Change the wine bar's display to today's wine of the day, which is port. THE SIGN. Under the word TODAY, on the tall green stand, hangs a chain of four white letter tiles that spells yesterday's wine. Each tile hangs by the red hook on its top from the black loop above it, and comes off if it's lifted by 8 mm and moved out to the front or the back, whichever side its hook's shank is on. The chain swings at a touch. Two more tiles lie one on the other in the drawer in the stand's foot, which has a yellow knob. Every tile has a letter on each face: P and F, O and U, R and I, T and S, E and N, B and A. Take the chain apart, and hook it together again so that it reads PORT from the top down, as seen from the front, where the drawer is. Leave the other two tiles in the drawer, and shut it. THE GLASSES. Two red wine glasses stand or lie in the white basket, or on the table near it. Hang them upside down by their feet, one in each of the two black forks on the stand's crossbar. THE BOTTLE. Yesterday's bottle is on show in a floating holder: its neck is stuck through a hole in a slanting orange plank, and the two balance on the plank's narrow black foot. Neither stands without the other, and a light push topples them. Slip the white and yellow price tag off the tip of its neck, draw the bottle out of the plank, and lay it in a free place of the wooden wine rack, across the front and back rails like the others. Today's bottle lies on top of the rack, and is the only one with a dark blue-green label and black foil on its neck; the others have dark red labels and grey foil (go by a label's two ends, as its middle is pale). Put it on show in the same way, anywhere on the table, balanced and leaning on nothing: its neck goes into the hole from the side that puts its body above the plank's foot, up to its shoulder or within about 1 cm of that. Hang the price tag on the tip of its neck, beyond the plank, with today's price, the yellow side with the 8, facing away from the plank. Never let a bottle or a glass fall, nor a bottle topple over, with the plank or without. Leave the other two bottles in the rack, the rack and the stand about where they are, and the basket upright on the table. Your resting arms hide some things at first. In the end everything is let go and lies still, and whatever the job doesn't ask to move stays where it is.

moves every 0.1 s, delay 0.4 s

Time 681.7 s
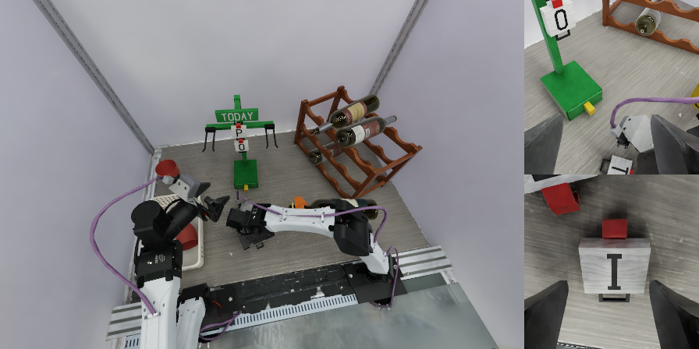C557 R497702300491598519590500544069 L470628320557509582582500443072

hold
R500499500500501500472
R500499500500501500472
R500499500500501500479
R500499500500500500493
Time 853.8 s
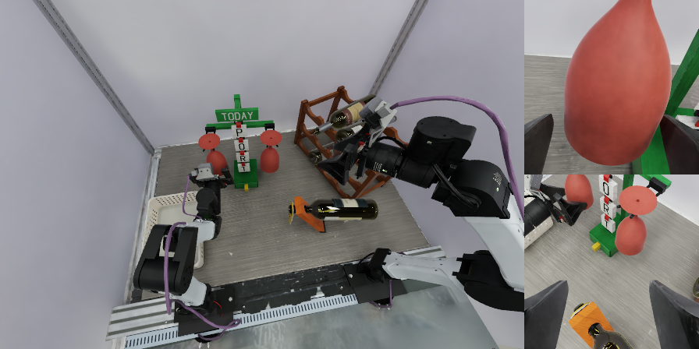C557 R541594326426526562564499577069 L455662360489492599599490511088

L502494483
L502494486
L501495491
L501496492
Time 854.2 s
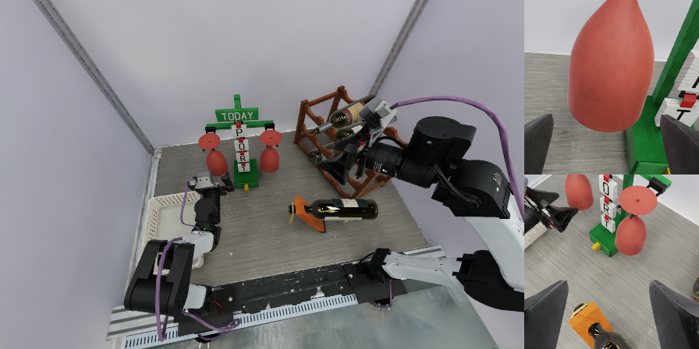C557 R541594326426526562564499577069 L456660353489491599599489510088

L501496491
L502497490
L502497489
L502496492
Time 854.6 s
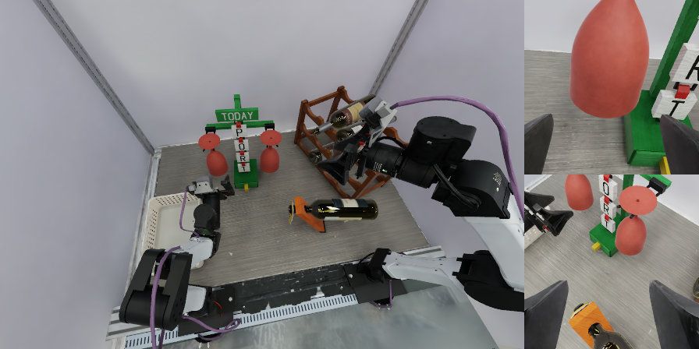C557 R541594326426526562564499577069 L456659349489490599599489510088

L500496495
L500496497
L500498498
L500498498
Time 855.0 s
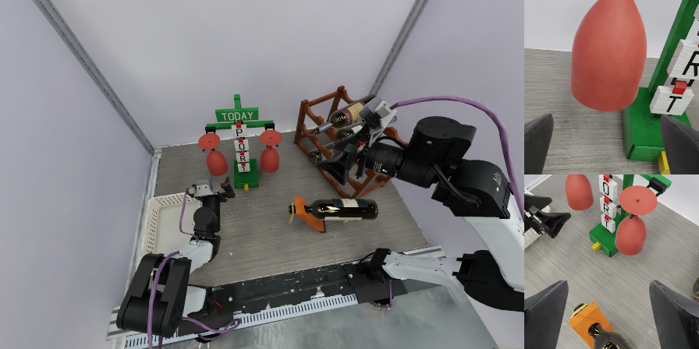C557 R541594326426526562564499577069 L457659347489490599599489509088

L500499498
L501499498
hold
hold
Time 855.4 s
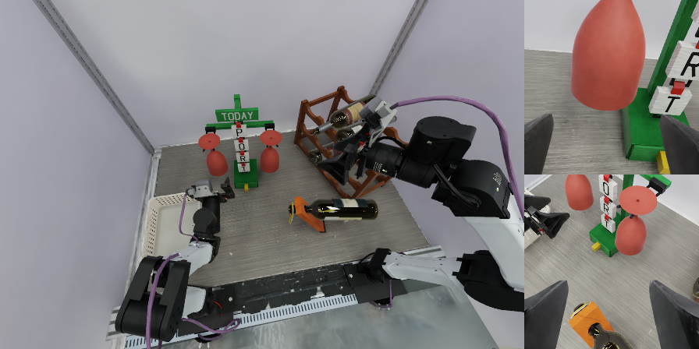C557 R541594326426526562564499577069 L457659346489489599599489510088

hold
hold
hold
hold
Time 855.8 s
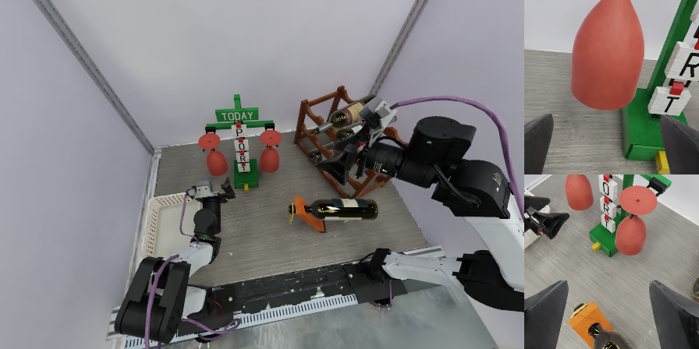C557 R541594326426526562564499577069 L457658346488489599599488510088

hold
hold
hold
hold
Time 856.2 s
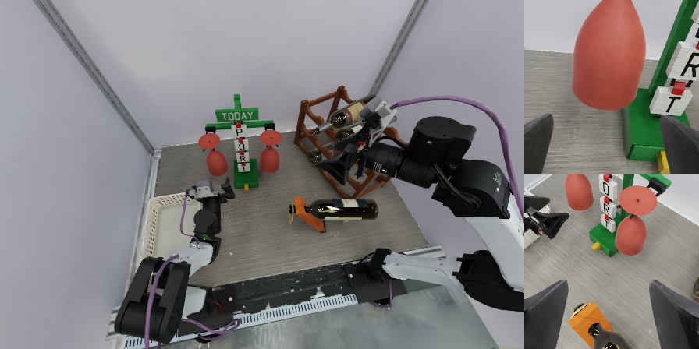C557 R541594326426526562564499577069 L457658346488489599599489511088

hold
hold
hold
hold
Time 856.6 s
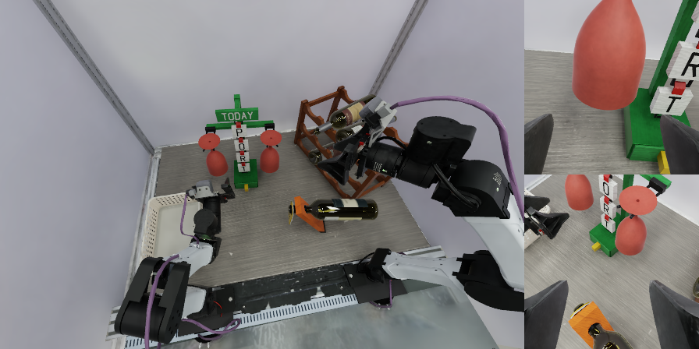C557 R541594326426526562564499577069 L457658346488489599599489511088

hold
hold
hold
hold
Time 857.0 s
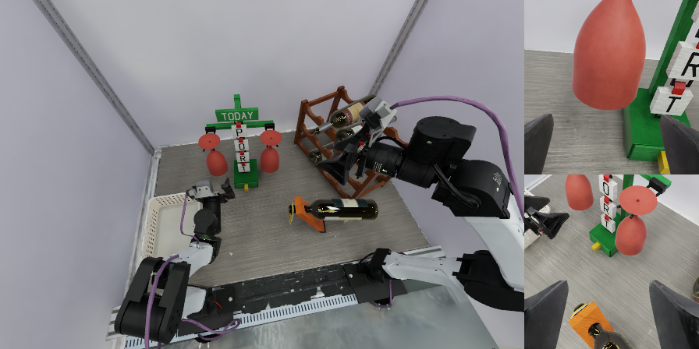C557 R541594326426527562564499577069 L457658346488489599599489511088

done
